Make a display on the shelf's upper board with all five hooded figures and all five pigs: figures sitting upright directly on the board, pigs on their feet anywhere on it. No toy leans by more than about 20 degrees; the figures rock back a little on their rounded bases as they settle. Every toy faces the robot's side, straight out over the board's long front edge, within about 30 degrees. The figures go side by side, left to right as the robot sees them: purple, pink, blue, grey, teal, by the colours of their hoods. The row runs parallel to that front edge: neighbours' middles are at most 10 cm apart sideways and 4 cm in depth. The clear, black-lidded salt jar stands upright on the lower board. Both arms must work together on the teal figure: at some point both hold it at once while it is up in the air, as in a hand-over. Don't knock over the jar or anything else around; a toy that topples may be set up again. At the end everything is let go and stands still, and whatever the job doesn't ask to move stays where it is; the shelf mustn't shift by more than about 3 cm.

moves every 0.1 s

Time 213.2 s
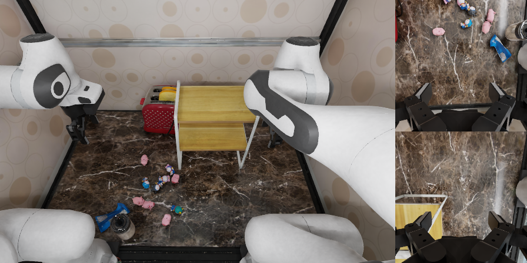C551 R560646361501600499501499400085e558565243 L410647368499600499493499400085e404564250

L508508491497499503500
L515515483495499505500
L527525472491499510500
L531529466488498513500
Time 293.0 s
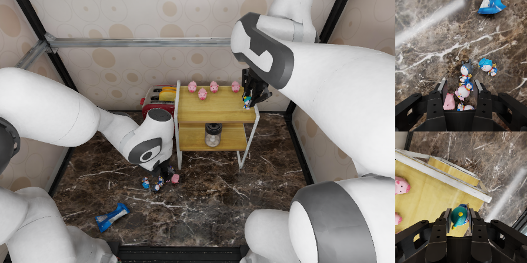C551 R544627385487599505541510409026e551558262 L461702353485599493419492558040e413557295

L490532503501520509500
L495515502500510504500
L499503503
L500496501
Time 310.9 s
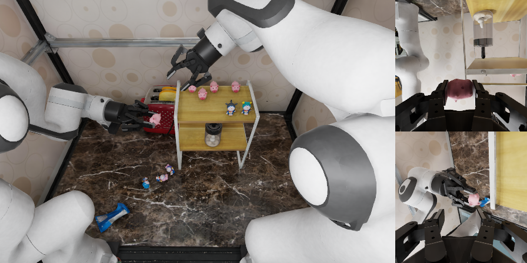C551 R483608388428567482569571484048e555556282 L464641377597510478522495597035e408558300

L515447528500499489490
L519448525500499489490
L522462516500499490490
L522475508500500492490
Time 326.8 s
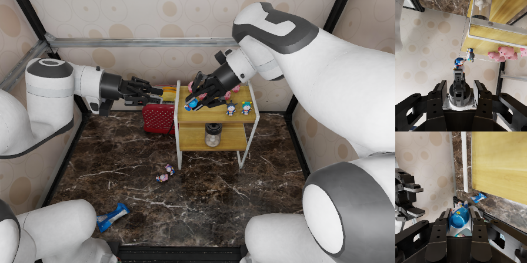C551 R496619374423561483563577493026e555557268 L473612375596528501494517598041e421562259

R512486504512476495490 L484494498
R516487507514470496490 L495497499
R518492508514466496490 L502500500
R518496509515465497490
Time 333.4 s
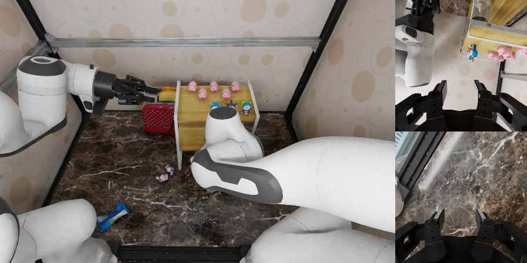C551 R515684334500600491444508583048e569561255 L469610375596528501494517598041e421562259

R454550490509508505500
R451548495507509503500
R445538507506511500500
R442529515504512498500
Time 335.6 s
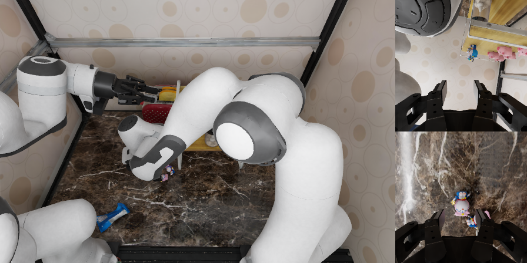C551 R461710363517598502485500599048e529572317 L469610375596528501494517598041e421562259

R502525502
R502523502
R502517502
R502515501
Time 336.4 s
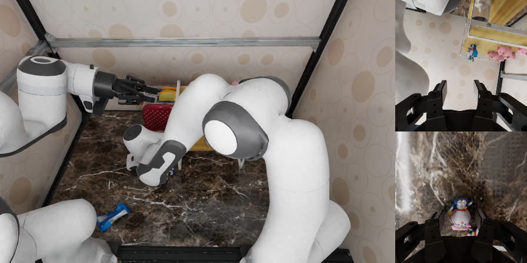C551 R462720364517598503485500599048e525577322 L469610375596528501494517598041e421562259

hold
hold
hold
R501499500500499500460
R500499500500499500460
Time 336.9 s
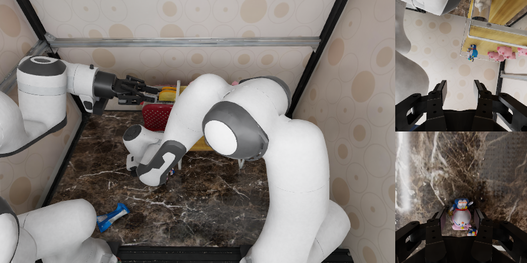C551 R462720364518598503484500599040e525577322 L469610375596528501494517598041e421562259

R500499500500500500460
R500500500500500500465
R500500500500500500467
R500500500499500500467
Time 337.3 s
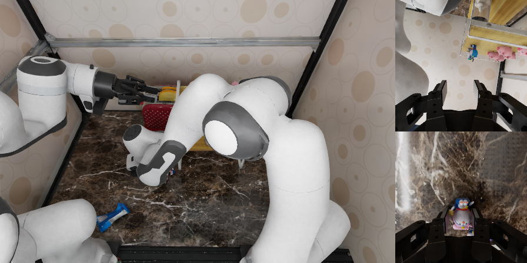C551 R462720364518598503484500599033e525577322 L469610375596528501494517598041e421562259

R500500500499500500467
hold
hold
hold
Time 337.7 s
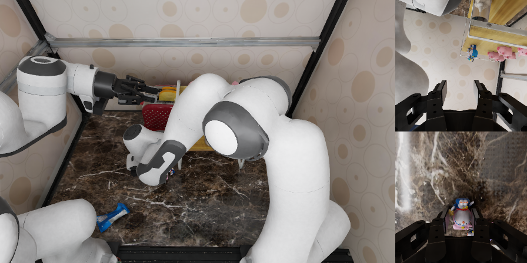C551 R462720364518598502484501599033e526577322 L469610375596528501494517598041e421562259

hold
hold
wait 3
R500487500
R500475500
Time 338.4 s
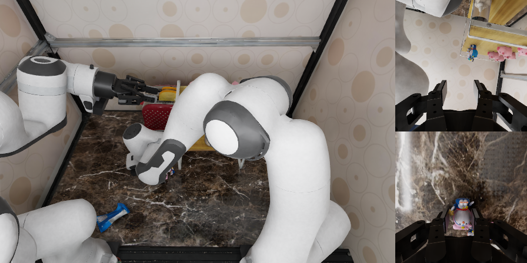C551 R462718364517598502484501599033e527575320 L469610375596528501494517598041e421562259

R506464501505498503490
R512465500509497506490
R519460497518495511490
R521451496524494514490
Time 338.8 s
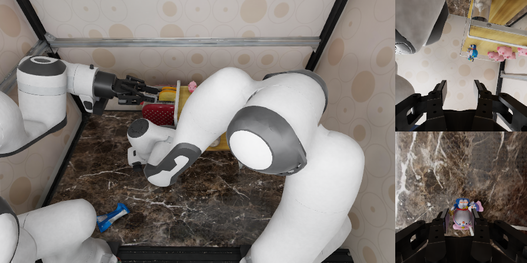C551 R465704365509598515480487597033e534566309 L469610375596528501494517598041e421562259

R516447490528494513490
R510451486528496509490
R499449487530496503490
R497443486532496498490
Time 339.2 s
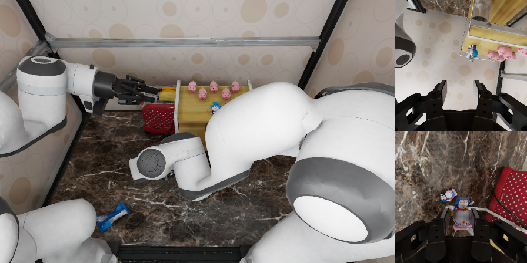C551 R468679360496581559475442578033e549557282 L469610375596528501494517598041e421562259

R499438484531496489490
R501439484527495483490
R508440494521494476490
R512440501517493473490
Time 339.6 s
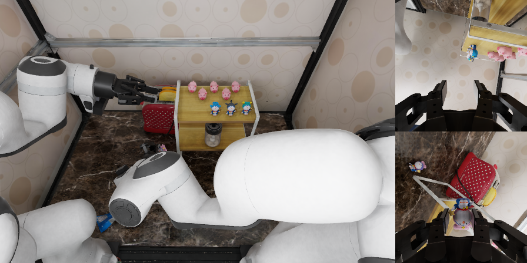C551 R469653356508553584448430549033e558558265 L469610375596528501494517598041e421562259

R523445512512494472490
R527449517510493472490
R536456525508491471490
R538460529507490472490
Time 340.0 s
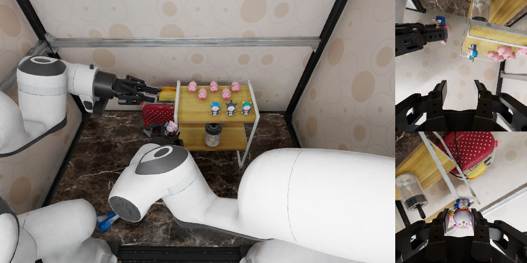C551 R482632363518535592417455534033e566560256 L469610375596528501494517598041e421562259

R542469534506490473490
R542473536506489473490
R541486536505490477490
R538494533504491480490
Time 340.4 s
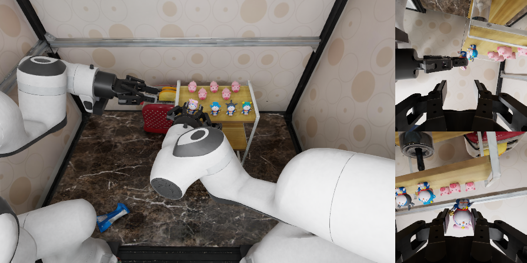C551 R499623378516522596403488519033e573563248 L469610375596528501494517598041e421562259

R524509522502493485490
R514518513502494489490
R503514503501496495490
R501505501
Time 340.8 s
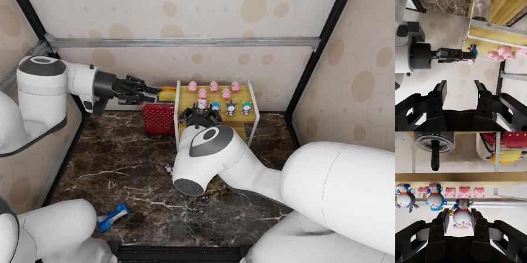C551 R505628382513518597401501513033e571563249 L469610375596528501494517598041e421562259

R498497500
hold
hold
hold
hold
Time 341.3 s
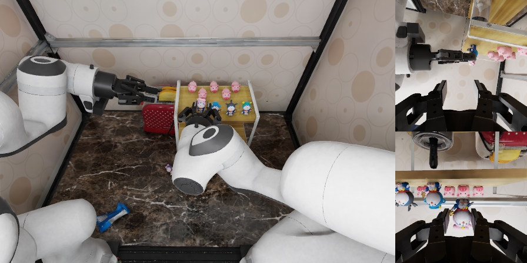C551 R505627383513518597401501513033e571563249 L469610375596528501494517598041e421562259

hold
hold
hold
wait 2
R500505501
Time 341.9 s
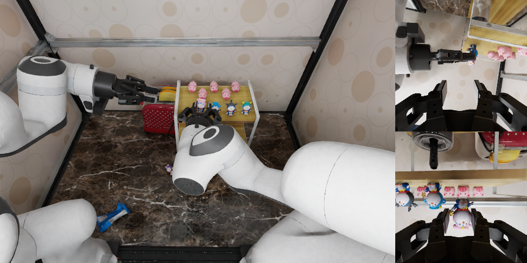C551 R505627382512519597401501513033e572563249 L469610375596528501494517598041e421562259

R500511501498500500490
R499515502
R498513503498499500490
R499510502
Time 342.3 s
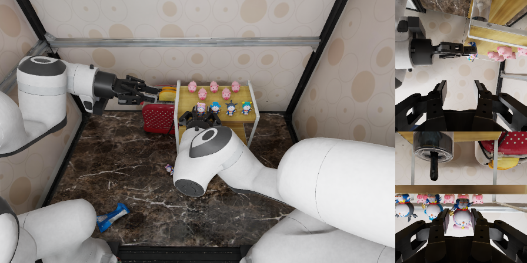C551 R505632382512521597401501512033e570562251 L469610375596528501494517598041e421562259

R500508502
R500505501
R499501502
hold
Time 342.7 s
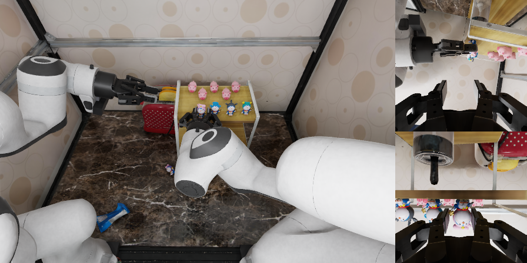C551 R505634383512521597401501512033e570562252 L469610375596528501494517598041e421562259

hold
hold
hold
hold
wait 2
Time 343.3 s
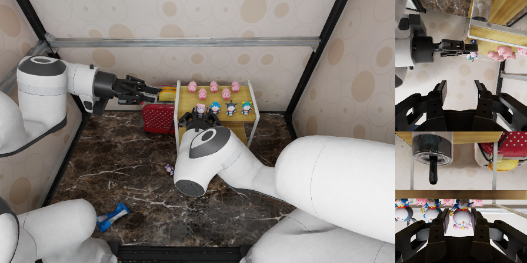C551 R504634383512521597401501512033e569561252 L469610375596528501494517598041e421562259

hold
R500501500500500500514 L498513501500502504500
R500501500500500500514 L496527502500503508500
R500500500500500500514 L493545505499507514500
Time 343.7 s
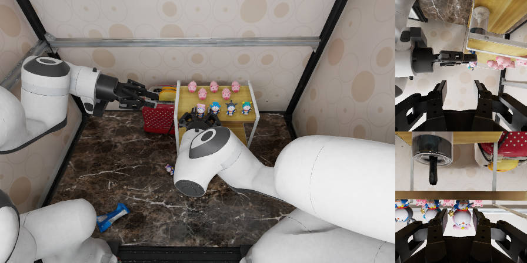C551 R504634383512521597401501512043e569561252 L468618375593537497496517599041e420561263

R500499500500500500508 L490554506499510517500
L489558508499515519500
L488559508500517520500
R500497492 L489560508503520520500
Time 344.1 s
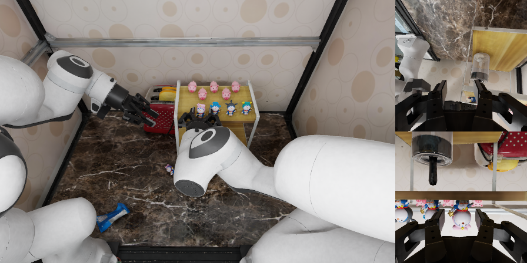C551 R504634383512521597401501512047e570562252 L464643377576561479514517598041e417557280

R499494484 L489559507506521519500
R499493479 L491560504510523518500
R500493481 L492560503513525517500
R502492490500503499500 L501560497518524516500
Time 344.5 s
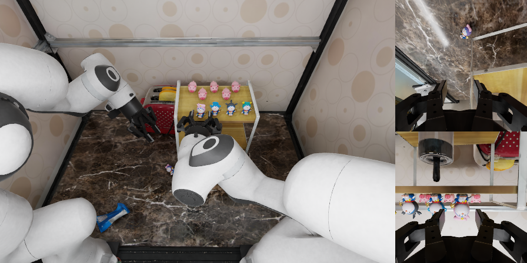C551 R504631376512521597401501512047e574564247 L460668379548582469544508589041e414557294

R502488496500504497500 L506560494521523515500
R502485501500506495500 L510560489524520515500
R502485504500506495500 L512558489525518515500
R503486506500507495500 L511554493522514513500
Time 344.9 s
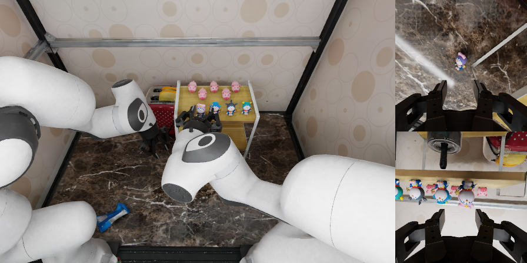C551 R505625377521519596402507520047e573564246 L465692375523597490569491572041e417558296

R503487507499507495500 L510550495519511511500
R504486508499508494500 L505537501513506508500
R504485508500508494500 L503528502509503506500
R507482512500509493500 L499516502505502504500
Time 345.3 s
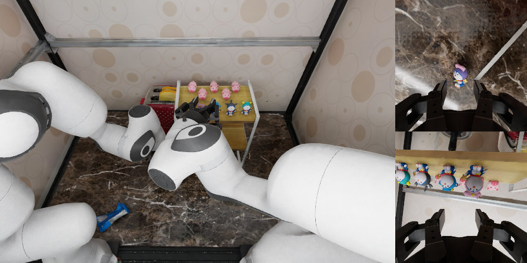C551 R507619381533517593406516531047e569562250 L467706375513599506577486563041e415560309

R509477515500511492500 L500511502504501503500
R517469526500506496500 L499505500
R524466535500500500500
R540478541499491506500
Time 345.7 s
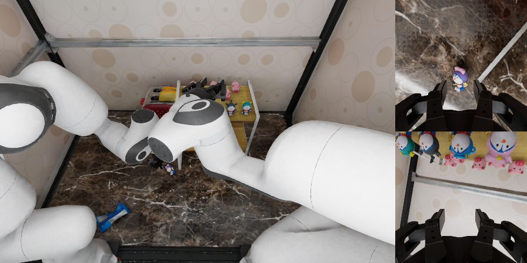C551 R516607392539516591409519536047e567561252 L468708375511599508578486562041e415561312

R546492541499486510500
R544515536499484511500
R540524533499486510500
R519529523499489508500
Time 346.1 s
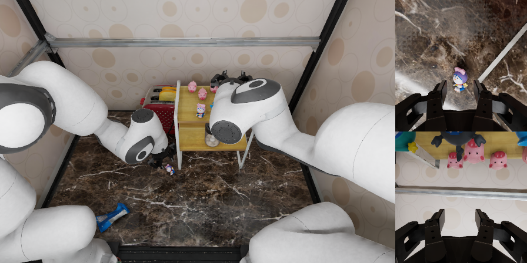C551 R534613406518521596402505518047e572562251 L467708375511599508577486562041e415561312

R505525516500492506500
R495512507501496503500
R498503502
R501496500
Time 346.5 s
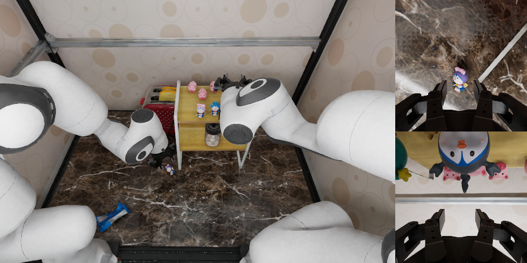C551 R534618409512521597401501512047e572560257 L467708375511599508577486562041e415561312

R500498499
hold
hold
L501510501499500499500
L502519503
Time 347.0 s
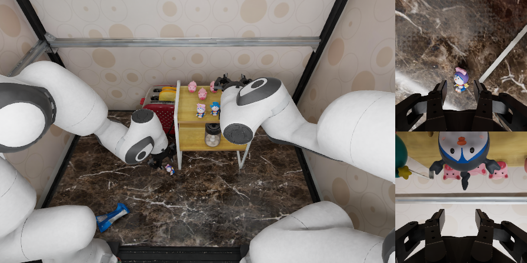C551 R534618409512521597401501512047e572560257 L467709375511599508577487562041e415562312

L504525504
L504524505499500499500
L503518503
L503517503
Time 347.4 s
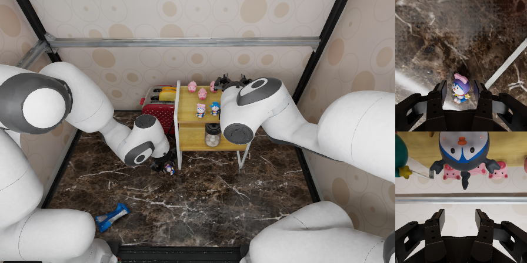C551 R534618409512522597401501512047e573560257 L468719376512599506577487562041e416567324

L502510502
L502504501
hold
hold
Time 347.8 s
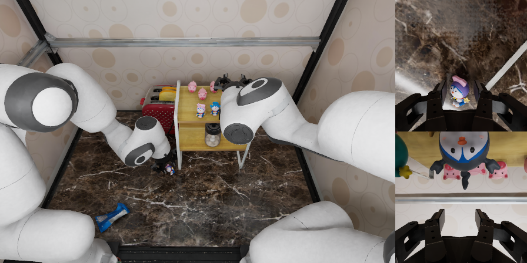C551 R534618409512522597401501512047e573561257 L469720376512599506577487562041e417568326

hold
hold
hold
R495500500498501509500 L500501500500500500460
R490499500496502519500 L501501500500500500460
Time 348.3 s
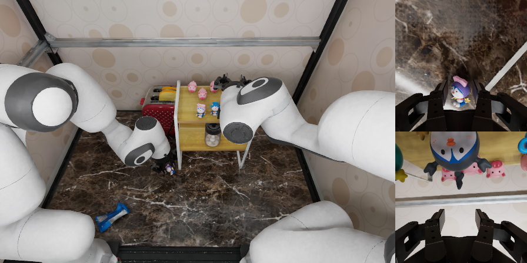C551 R533618408512524596401492514047e573560257 L468721376512599506577487562033e417568326

R484497501494504528500 L501500500500500500463
R484497502493507533500 L501500500500500500472
R483498502491509535500 L500500500500500500473
R483498503490510535500 L500500500500500500473
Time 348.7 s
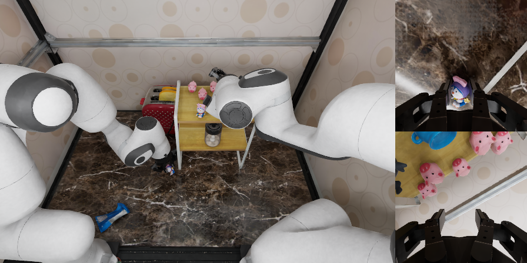C551 R526616409507538592419448527047e575560259 L469721376512599506577487562027e417568326

R485498502489512535500 L500494500500500500473
R485499502489514535500 L500488500
R486500501489516534500 L499482500
R486499502489516533500 L499481500
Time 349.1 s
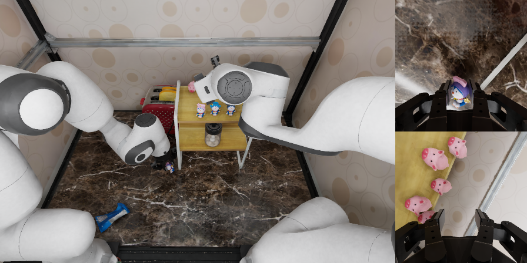C551 R521616409502553585464421550047e576560262 L469716376512599507577487562027e415566322

R487498502488517532500 L498482500
R487498502488518531500 L496483500500502501490
R488498501487520530500 L488473502500505502490
R488499501487521530500 L482463504499507503490
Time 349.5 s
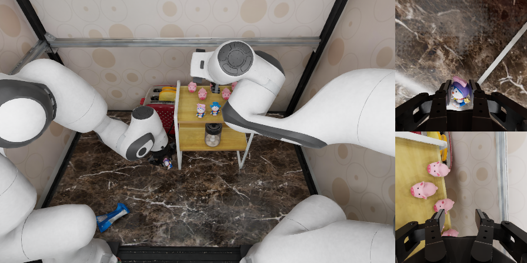C551 R516615409496566575519427566047e577559265 L466707378510599506580488558027e415562311

R488498501486521529500 L473449506499511505490
R488498502486522528500 L472443505499514506490
R488498502485523527500 L473439505498515506490
R488498502485524526500 L472441506498516505490
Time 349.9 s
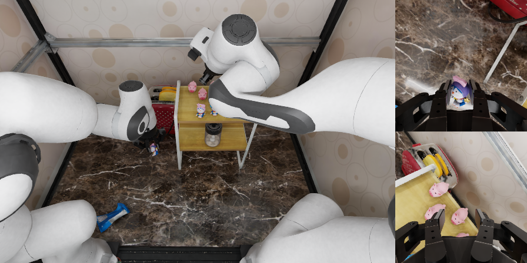C551 R512615409489577562567459563047e577559269 L454683381502600505591496541027e422558283

R488498501484524525500 L472442507498519503490
R489497501484525525500 L474442505499521502490
R489497502483525524500 L477439501501524501490
R489498502482525523500 L479438500503528500490
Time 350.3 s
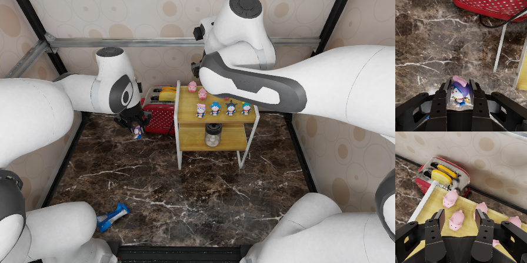C551 R507615408478585549593503536047e574558273 L443658383500600505600500508027e421560267

R488498502481525522500 L483438497506531497490
R488497502480526521500 L487438496508533495490
R489497501479526519500 L495437490511533492490
R489497502478525518500 L501437486512533491490
